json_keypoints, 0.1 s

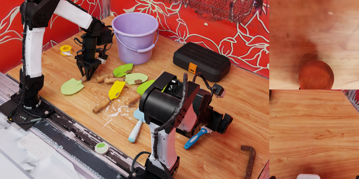R 351 -318 69, 88 -19 -44, -15 -98 13, 92. L 251 254 15, -24 0 -97, 1 -100 0, 22. Camera -440 -563 856, 59 47 -66, 63 -78 1
{"right": {"points": [246.0, -294.9, 121.4, 359.7, -262.9, 61.7, 343.1, -372.5, 75.8]}, "left": {"points": [279.5, 254.1, 131.3, 250.8, 232.6, 14.9, 250.5, 274.6, 14.8]}}

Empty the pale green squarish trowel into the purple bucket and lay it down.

{"right": {"points": [246.1, -294.9, 121.5, 359.8, -262.9, 61.8, 343.1, -372.5, 75.8]}, "left": {"points": [279.5, 254.1, 131.3, 250.8, 236.9, 14.8, 250.5, 270.6, 14.8]}}
